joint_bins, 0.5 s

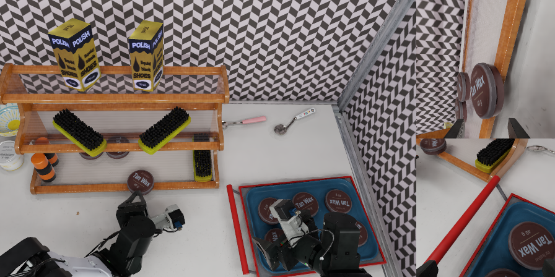R joints -2 54 24 -12 -29 -26, 274 -234 120, 66 46 -60, 59 -81 3, 92. L joints -45 111 39 44 -38 61, 377 75 58, 92 -6 -39, -39 -17 -90, 39. Camera 9 -3 895, 55 -11 -83, -6 -99 9

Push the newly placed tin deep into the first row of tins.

62 155 139 83 89 41 242 128 128 130 125 127 127 110
